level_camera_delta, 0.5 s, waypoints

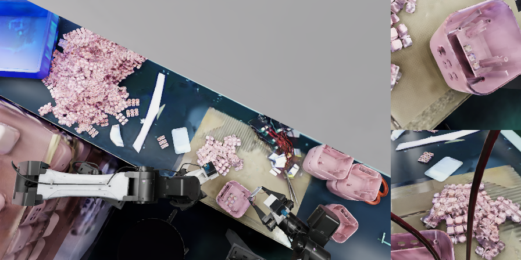R 192 856 -27, -65 39 65, 71 0 71, 53. L 16 858 -10, 59 81 -6, 40 -36 -84, 36. Camera 1014, 0 98 21, 100 0 0

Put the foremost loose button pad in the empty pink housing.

R443502500499488499497 L490484507503515475499
